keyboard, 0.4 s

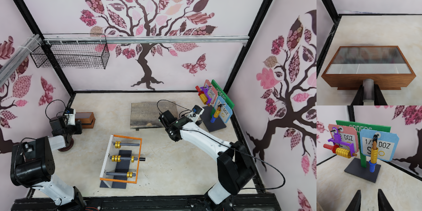R 204 672 468, 73 30 61, 64 -1 -77, 26. L -475 811 542, -3 56 83, 100 2 3, 15. Camera 889, 0 77 64, 100 0 0

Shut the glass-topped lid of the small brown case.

R> x1 L> d1 f15 s6 k1 x3
